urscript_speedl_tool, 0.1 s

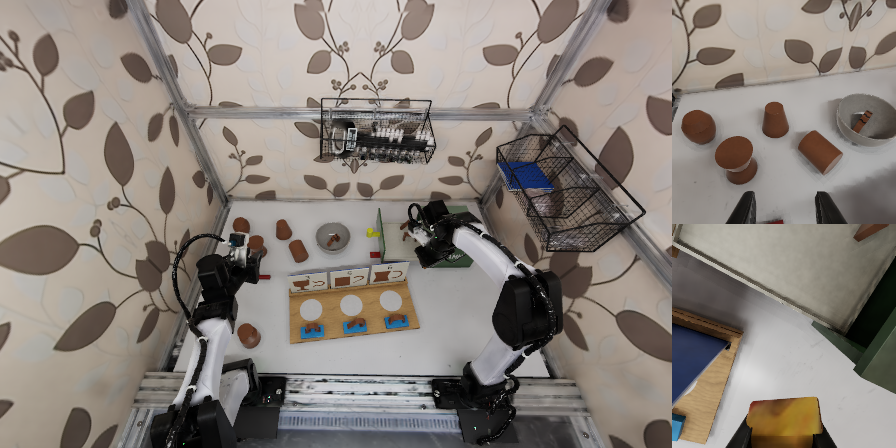R 286 767 472, -1 98 18, 88 -8 46, 28. L -248 686 452, 22 34 92, 97 0 -23, 35. Camera 898, -1 77 63, 100 1 0

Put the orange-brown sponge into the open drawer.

speedl(in_tool([0.106, -0.033, 0.012, 0.03, 0.10, 0.45]), a=5) # right
rq_move(189) # right
speedl(in_tool([0.000, 0.000, 0.000, 0.00, 0.00, 0.00]), a=5) # left
rq_move(158) # left
